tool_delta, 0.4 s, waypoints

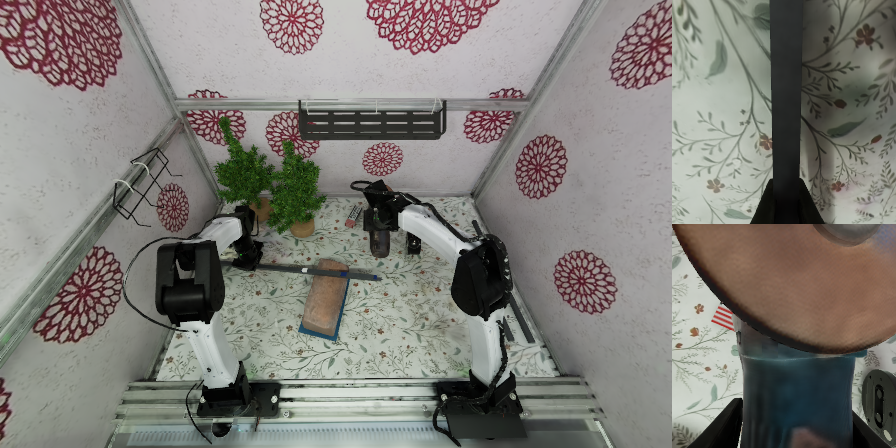R 146 664 549, 3 84 54, 100 -1 -4, 67. L -284 752 427, -4 100 3, 21 -2 98, 14. Camera 795, 0 77 63, 100 0 0

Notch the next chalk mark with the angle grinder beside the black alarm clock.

R464520568480495491460 L500500500500500500486
